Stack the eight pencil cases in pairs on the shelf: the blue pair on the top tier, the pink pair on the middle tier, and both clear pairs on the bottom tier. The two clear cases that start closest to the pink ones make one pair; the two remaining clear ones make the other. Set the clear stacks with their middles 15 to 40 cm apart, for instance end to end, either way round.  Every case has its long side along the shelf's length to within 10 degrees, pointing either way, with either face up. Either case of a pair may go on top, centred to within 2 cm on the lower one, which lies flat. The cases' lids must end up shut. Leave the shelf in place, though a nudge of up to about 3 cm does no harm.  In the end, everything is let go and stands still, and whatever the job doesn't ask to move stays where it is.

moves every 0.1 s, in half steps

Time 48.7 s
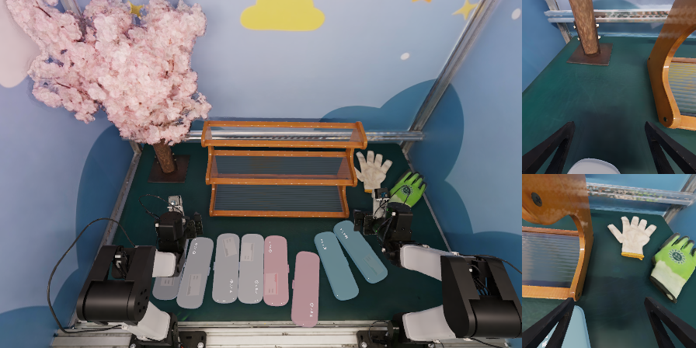C552 R591704376501554584600494503092 L433708371486549586599504515093

R498502483498496499500 L515500483494500498486
R495504465494490500500 L530500466490502499486
R491506442490484499500 L543498445484502498493
R490500429490478499500 L549500430480502497500
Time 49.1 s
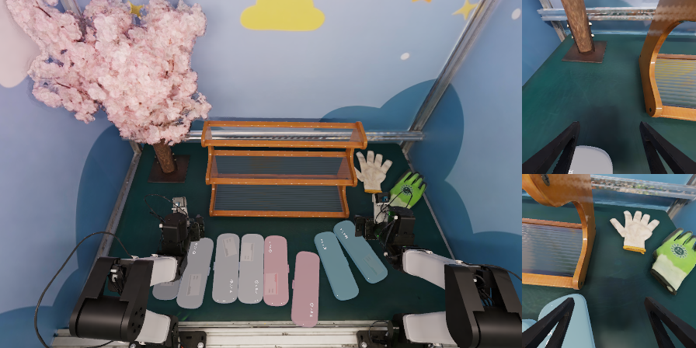C552 R591705370498557582600494506092 L439706367489552585599503511080

R486502422487474501500 L548512422474498497500
R484508442489478501500 L525522438477494500500
R481514437485476500500 L522530433473494501500
R480520428484474500500 L526530426471492501500
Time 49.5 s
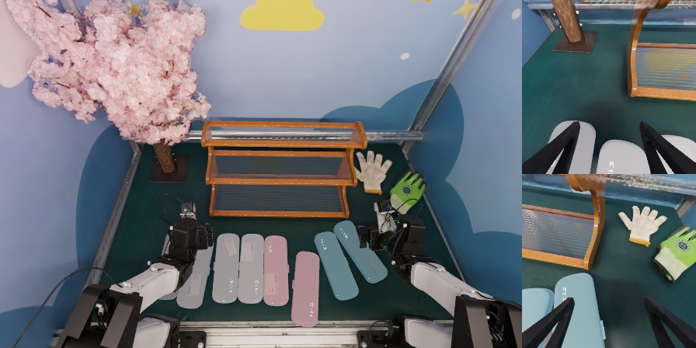C552 R590704361491560579599494516092 L447706358492559580600502508080

R481518414481472501500 L538520417471494501500
R482512435487478501500 L525514438479494501500
R479518432483476502500 L518512441479490503500
R476524425481474503500 L524506440479490503500
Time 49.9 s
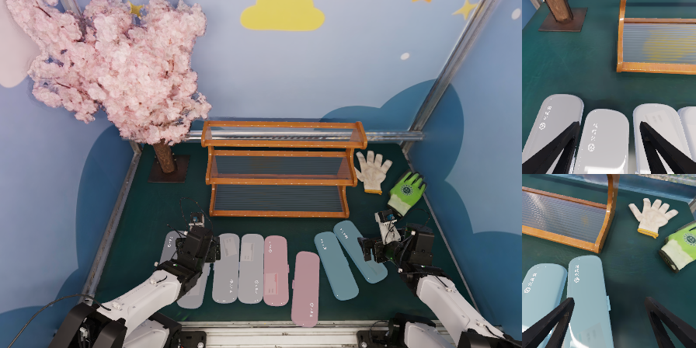C552 R589704352484564575597494525092 L455709348494568573600503505080

R480522412481472503500 L541496432479494501500
R479518432485476502500 L523492452485492500500
R476520442484478504500 L515496450483488502500
R476520450484480504500 L519498443481488503500
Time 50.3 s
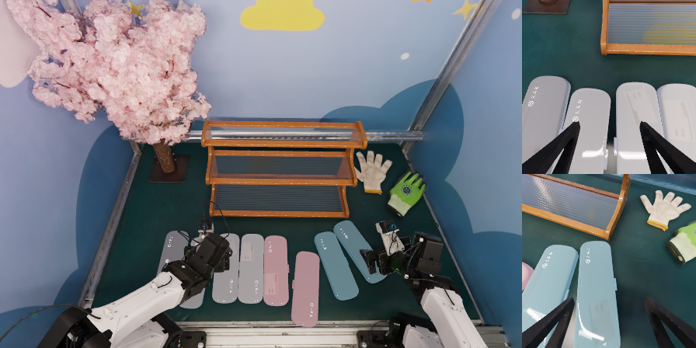C552 R588705343479568570594495533092 L462708339497575566600502503080

R480516449486482505500 L536494433479492501500
R483510462491486504500 L522494450485492502500
R486504476495488503500 L514500448482488504500
R485504486497492503500 L517502443482490506500
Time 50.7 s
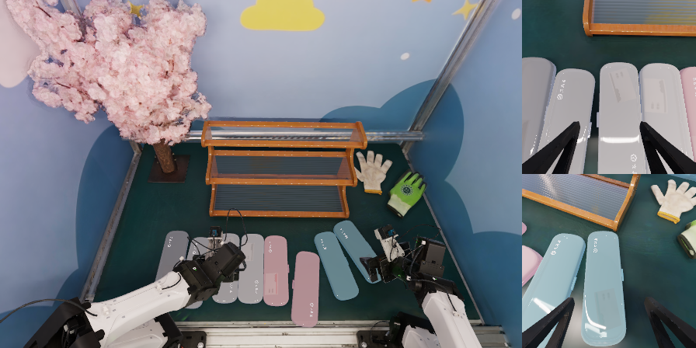C552 R587707338476570567593497537092 L470708331499581559600500501080

R490502491499494504500 L534496433480494505500
R491500494499494504500 L521494452487492503500
R491500494499494504500 L517494453485490502500
R491500494499496504500 L521498445482490504500
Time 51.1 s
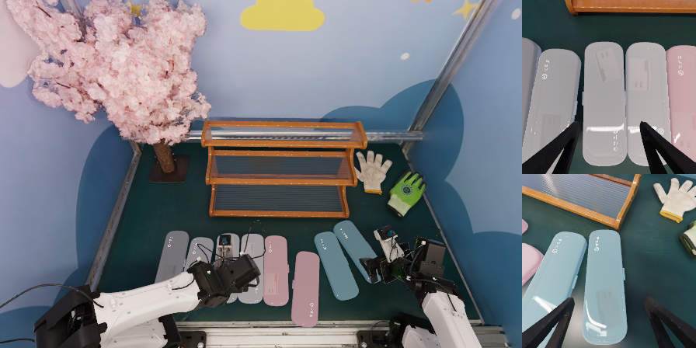C552 R587707338475571566592497538092 L477708322500585552600500500080

R491500496 L539496432479494503500
R493498496 L526496447485494502500
R493498496 L520498449483492502500
R493498496 L517498451482492504500
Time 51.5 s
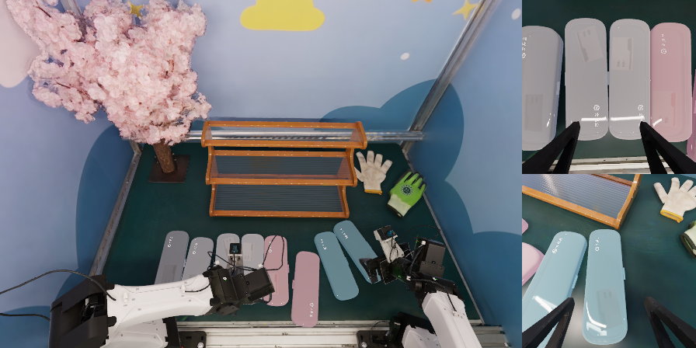C552 R586707338475571566592497538092 L484707314502589545600499499080

R493498496 L523496450482494504500
R493498496 L523496452484496504500
R493498496 L514496462489496503500
R493498496 L500498475492496506500
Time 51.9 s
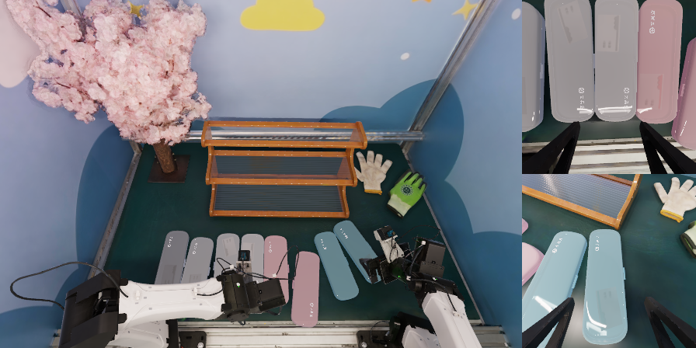C552 R586707338475571566592497539092 L490707308503592539600497498080

R493498496 L499498479492496506500
R493498496 L499498481494496507500
R494498498 L503496480494498507500
L503496480495498505500
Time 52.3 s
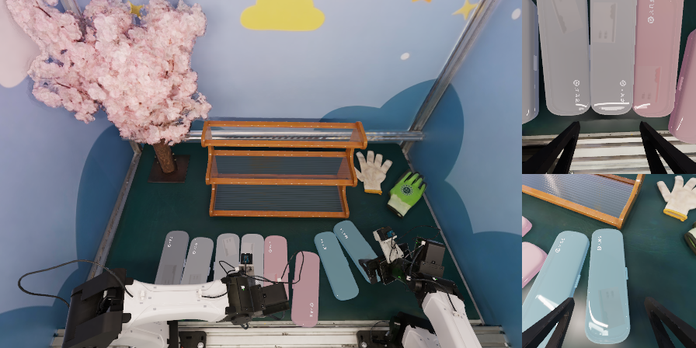C552 R586707337473571565592499539092 L492707305503593536600497499080

L501496482495498505500
L500496484495498505500
L500496485494498507500
L497496489496498507500
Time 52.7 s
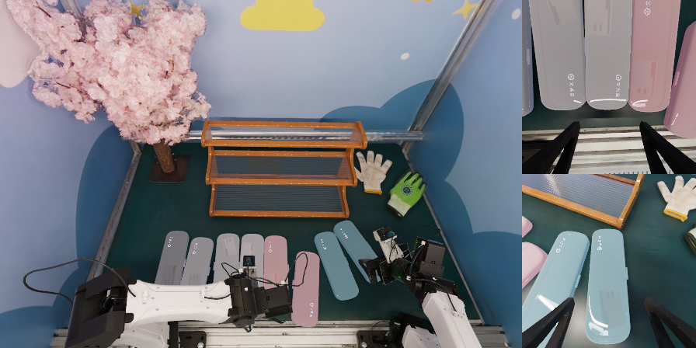C552 R586707337473571565592499539092 L493707303504594533600496499080

L494498492498500508500
L489498495498500508500
L488498497500500506500
L488498497500498506500
L488498497500498506500
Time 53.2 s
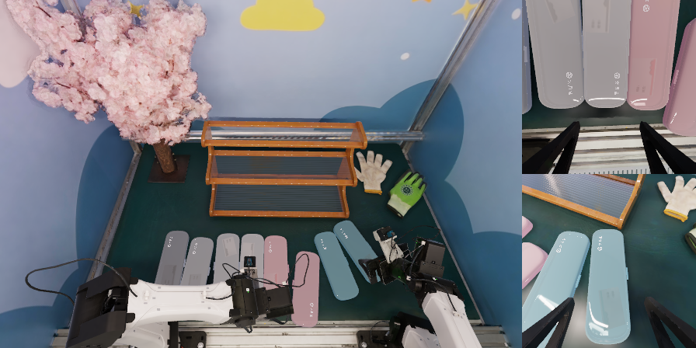C552 R586707337473571565592499540092 L494707302504594533600496499080

L488498499500500506500
L488498499500500508500
L488498499500500508500
L488498499500500508500
L488498499500500508500
L488498499500500508500
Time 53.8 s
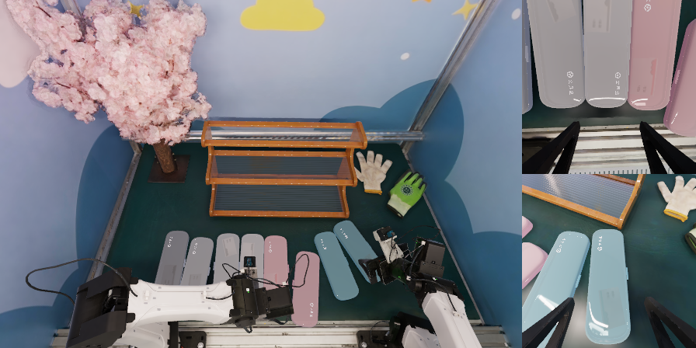C552 R586707337473571565592499540092 L493707302503595532600497499080

L490496499500500506500
L494496500
L496498499
hold
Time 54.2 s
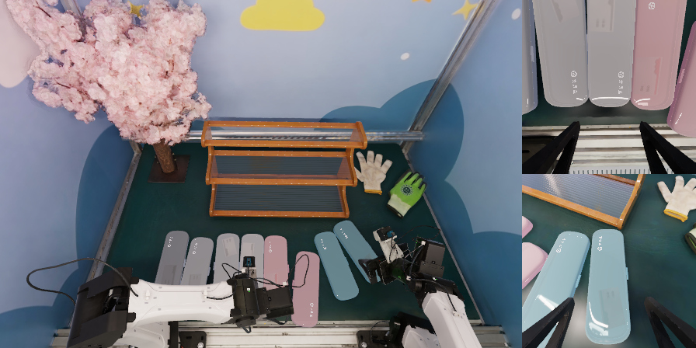C552 R586707337473571565592499540092 L492707302501595532600499499080

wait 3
R501508498 L499508502
R501516498 L499518504
R499532496 L497538505502502501500
R498538499 L495556505
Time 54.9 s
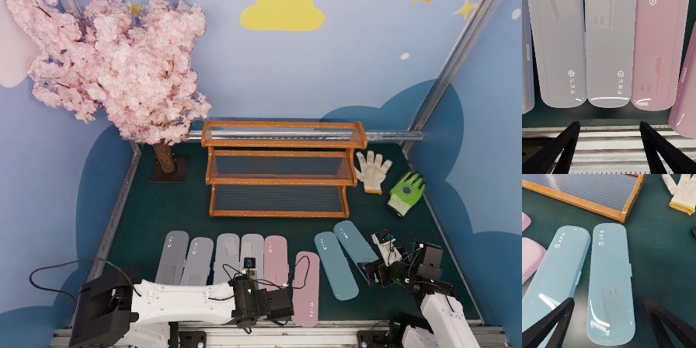C552 R585711336472572564592500540092 L492710302501595532600500499080

R501540504506500500500 L494562507
R504536509507500498500 L501556511
R504524516509500498500 L508536523503502495500
R505510520511500497500 L510522534503504495500
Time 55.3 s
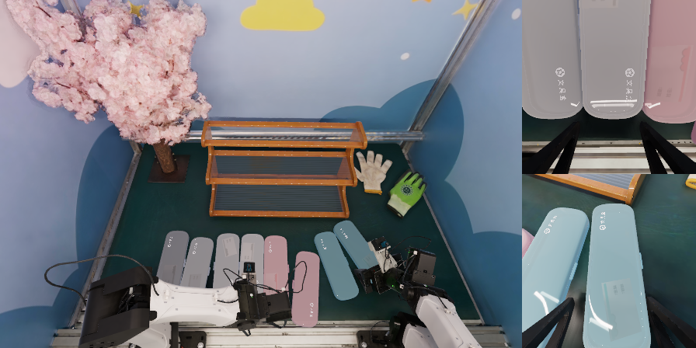C552 R585719334472573562592502540092 L492717303500595532600501499080

R505498520513500497500 L507512543
R506492518511500497500 L502510546
R505492514509500498500 L500510546
R503494511 L501508542
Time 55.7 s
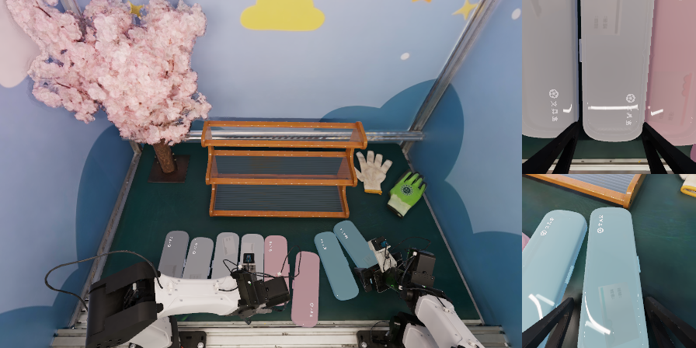C552 R585719335473571565592499540092 L491718310499594533600501500080

R502494509 L504506530501506498500
R502496507 L507504527501506498500
R500498506 L510502523499506498500
R500498506 L510502525
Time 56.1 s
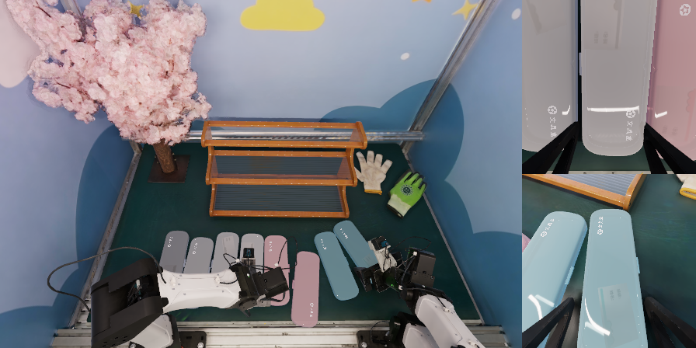C552 R585719336472571565592499540092 L491718314499595533600502499080

R503498505 L510500523
R503498505 L512500518501504496500
R503498505 L512500518501504496500
R501498504 L511500520
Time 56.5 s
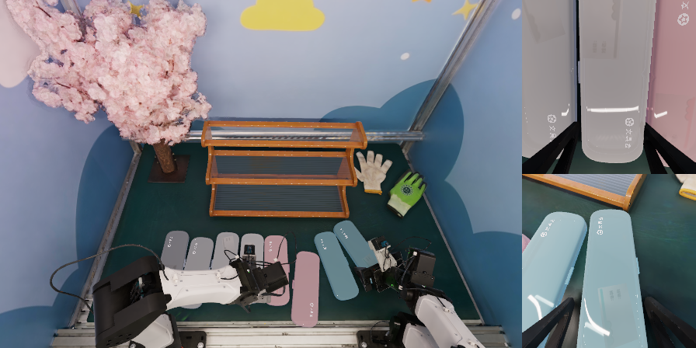C552 R585719336472571565592499540092 L491718316499595532600502498080

R501498504 L509500519
R501498504 L510498515
R503498505 L510500509
R503498505 L511500507
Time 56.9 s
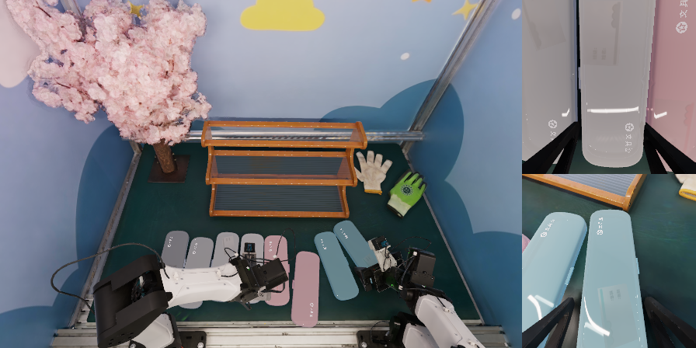C552 R585718336472571565592499540092 L491718317499595533600502498080

R501498504 L511500507
R501498504 L509500506
R501498504 L509500506
R501498504 L511500507
R501498504 L509500506
R503498503 L509500506
R503498503 L509500506
L509500506
L509500506
L509500506
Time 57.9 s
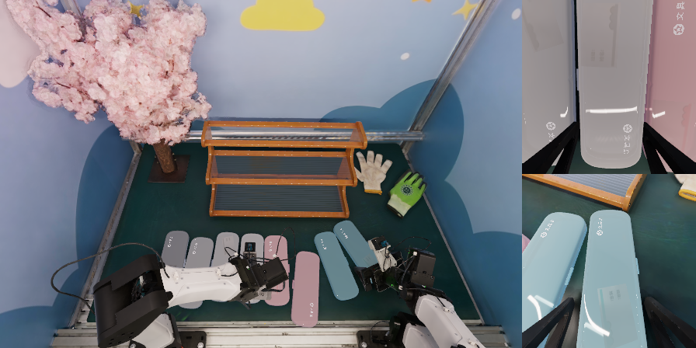C552 R585718336472571565592499540092 L492718318500594533600501498080

L505500503
L504500501
hold
hold
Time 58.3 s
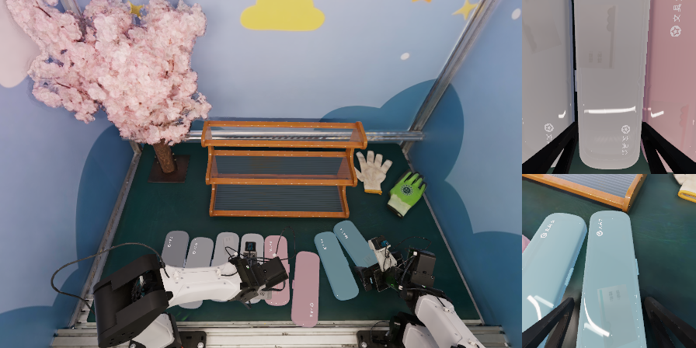C552 R585718336473570566592499540092 L492718318501594533600500497080

hold
hold
hold
R500502500498500499460 L502500501500500500460
